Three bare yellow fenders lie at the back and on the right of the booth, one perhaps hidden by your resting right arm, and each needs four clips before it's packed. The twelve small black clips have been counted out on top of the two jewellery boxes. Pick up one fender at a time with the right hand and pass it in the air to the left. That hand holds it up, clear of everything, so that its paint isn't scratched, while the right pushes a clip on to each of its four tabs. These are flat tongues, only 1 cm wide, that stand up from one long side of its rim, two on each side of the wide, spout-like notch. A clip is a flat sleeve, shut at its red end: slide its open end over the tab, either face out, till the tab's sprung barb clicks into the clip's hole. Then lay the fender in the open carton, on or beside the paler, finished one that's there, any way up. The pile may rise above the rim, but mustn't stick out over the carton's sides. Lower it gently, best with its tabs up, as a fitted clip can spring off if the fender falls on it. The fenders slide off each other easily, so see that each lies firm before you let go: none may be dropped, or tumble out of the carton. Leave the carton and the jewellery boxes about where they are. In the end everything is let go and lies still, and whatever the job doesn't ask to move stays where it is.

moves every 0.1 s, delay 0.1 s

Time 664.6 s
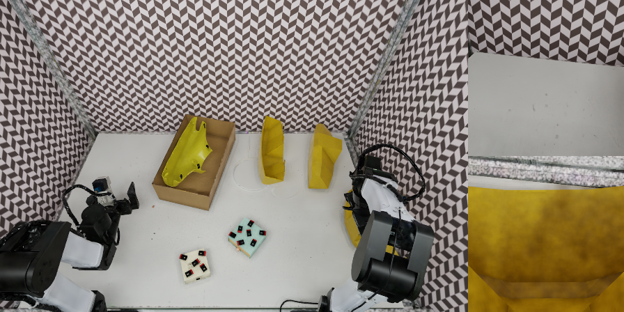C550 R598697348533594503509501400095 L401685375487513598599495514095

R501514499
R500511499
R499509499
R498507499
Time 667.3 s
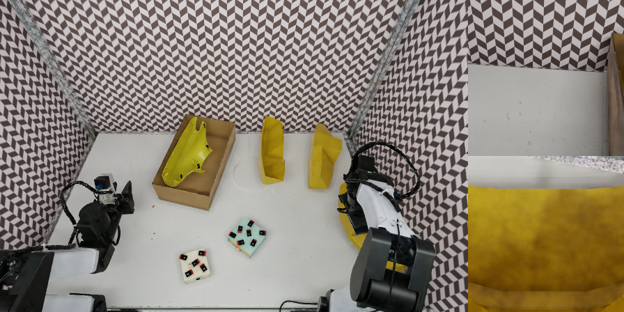C550 R590690347533593513520507402080 L410677373500514599600494501044

R482479498506490489490 L534490496493517500500
R482477501508489488490 L537486496493518500500
R484475503510489487490 L539485495493519500500
R485477503511490487490 L539484494493519500500
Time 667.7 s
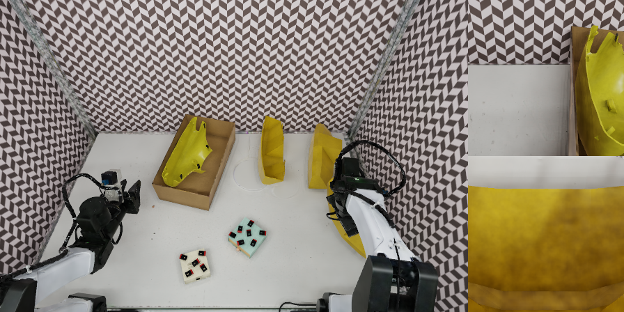C550 R581687346537590522535508407080 L421673372516519597599493485044

R485476505512489487490 L539481493494520500500
R486475508514489487490 L541481492494520501500
R488477508513490488490 L539482492494519501500
R489476508514489488490 L540479490495520500500
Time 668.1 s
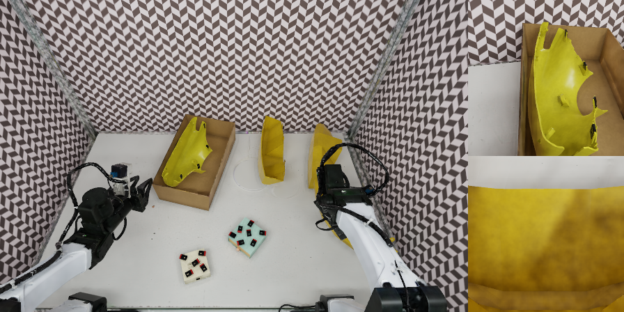C550 R573684345540585534550511414080 L432667370534523591594491467044

R489475509515489487490 L540477489495521500500
R490476509514490488490 L537478489496519500500
R489475509515490488490 L539475489496520500500
R489475510516489488490 L540476488496521500500
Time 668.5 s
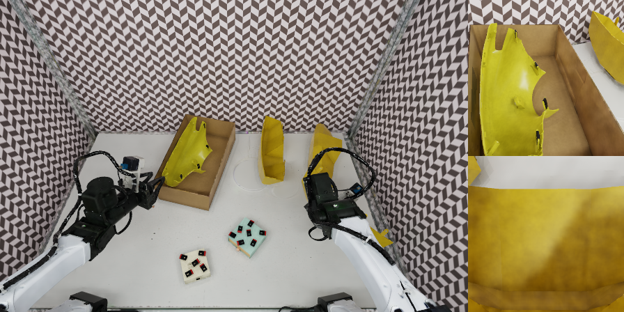C550 R568682346541579547563513423080 L443661368549527583587488452044

R490476509516490489490 L537478489496519500500
R490475509516490489490 L538479488495520500500
R489473510517489489490 L540479487494521500500
R490474510516490490490 L537479488495520500500
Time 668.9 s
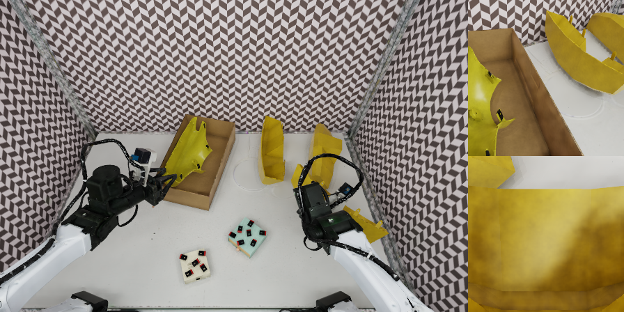C550 R562680346539571559575513435080 L455655366564530571577485438044

R490474510517490490490 L538477487496520500500
R489473510518490490490 L539478486496521500500
R489474509517490491490 L536479487496520500500
R488472510518490491490 L537477486496520499500
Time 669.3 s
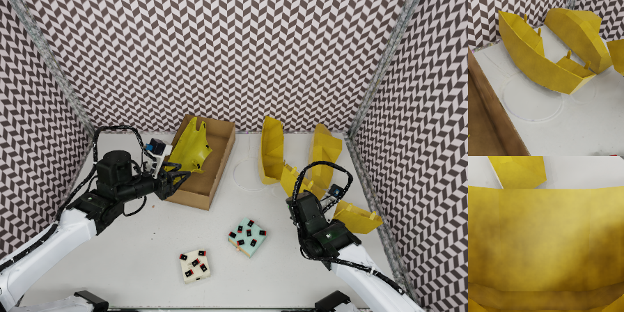C550 R557678346534562570585510449080 L466648364576532557564481425044

R487470510519489491490 L537476485495521499500
R487471509518490492490 L535477485496520499500
R485469509518489492490 L536476484496521499500
R482467509519488492490 L537477482496521499500
